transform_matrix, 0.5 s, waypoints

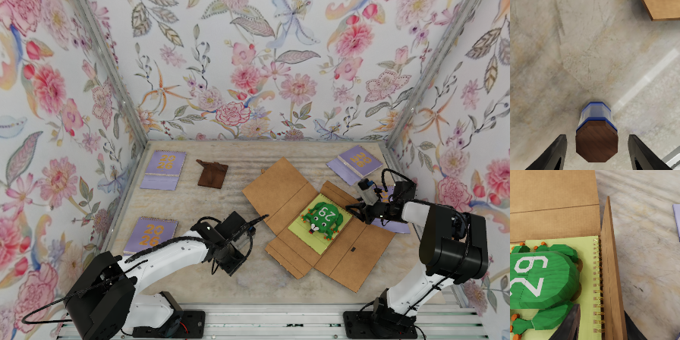R 374 -295 62, 53 61 -58, 70 -70 -10, 30. L 175 131 55, 17 -18 -97, -72 -69 0, 56. Camera -136 65 878, 64 -1 -77, 0 -100 1
right matrix: 0.470 0.705 0.531 0.374 0.358 -0.703 0.615 -0.295 0.807 -0.099 -0.583 0.062; gripper: 0.030
left matrix: 0.673 -0.720 0.169 0.175 -0.698 -0.694 -0.176 0.131 0.244 0.000 -0.970 0.055; gripper: 0.056

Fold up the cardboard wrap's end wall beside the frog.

right matrix: 0.402 0.751 0.524 0.369 0.431 -0.660 0.615 -0.290 0.808 -0.021 -0.589 0.050; gripper: 0.026
left matrix: 0.674 -0.718 0.173 0.176 -0.696 -0.696 -0.176 0.130 0.247 -0.001 -0.969 0.056; gripper: 0.057
